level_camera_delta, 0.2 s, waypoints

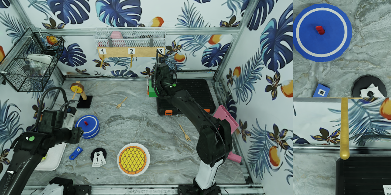R 74 613 636, 0 47 88, 100 -3 1, 31. L -324 691 352, 10 83 55, 98 0 -18, 51. Camera 898, 0 78 63, 100 0 0

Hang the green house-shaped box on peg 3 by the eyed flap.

R503481505505501501493 L500500500500500500501
